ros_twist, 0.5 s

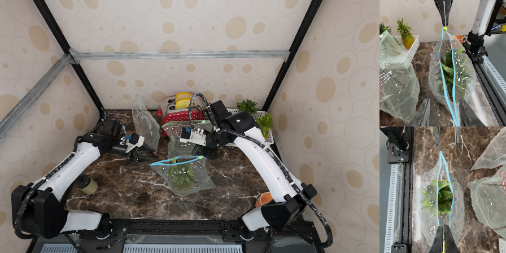R 217 -86 308, 0 58 -81, 100 -6 -4, 3. L 237 96 262, -5 -94 -34, -100 7 -6, 39. Camera -121 -71 878, 64 1 -77, 1 -100 -1

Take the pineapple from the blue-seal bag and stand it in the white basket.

right_twist: {linear: {x: 0.005, y: 0.028, z: -0.009}, angular: {x: -0.10, y: 0.00, z: 0.00}}
right_gripper: {position: 0.000}
left_twist: {linear: {x: 0.000, y: -0.001, z: 0.001}, angular: {x: -0.01, y: 0.00, z: 0.00}}
left_gripper: {position: 0.040}
